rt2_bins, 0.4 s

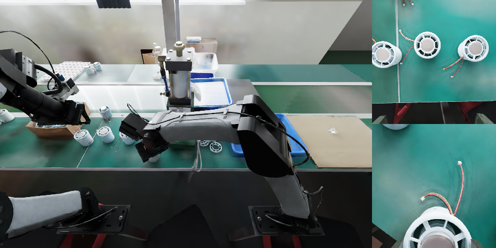R 229 155 63, 34 26 -90, 59 -81 -1, 56. L 246 385 220, 40 -1 -92, 0 -100 1, 75. Camera -79 11 565, 67 0 -74, 1 -100 0

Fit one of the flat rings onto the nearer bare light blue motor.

0 127 129 128 128 129 127 11 128 128 128 128 128 128 46
